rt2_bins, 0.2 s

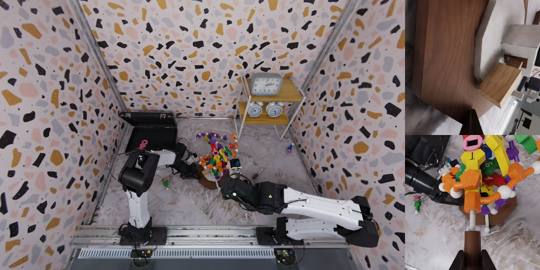R 167 -51 210, 65 30 -70, 22 -95 -21, 16. L 275 63 23, -18 -74 -65, -15 -63 76, 0. Camera -129 62 879, 64 -2 -77, 0 -100 2

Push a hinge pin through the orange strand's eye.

0 132 129 129 130 128 125 218 128 128 128 128 128 128 255
